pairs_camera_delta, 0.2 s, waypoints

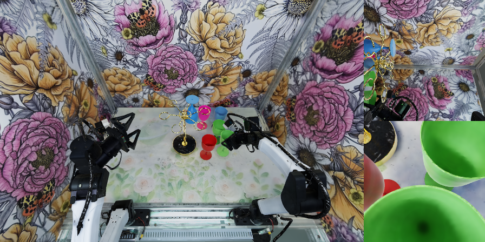R 258 105 865, -41 15 90, 76 -49 43, 79. L -176 13 572, 52 -65 56, 1 -65 -76, 93. Camera 878, 0 -65 -76

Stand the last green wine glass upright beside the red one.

R: position x=+2 y=+5 z=+10 rotation rx=+1.6 ry=-0.6 rz=+1.0 grip=-41 | L: position x=+0 y=+0 z=+0 rotation rx=+0.2 ry=+0.2 rz=+0.3 grip=+1
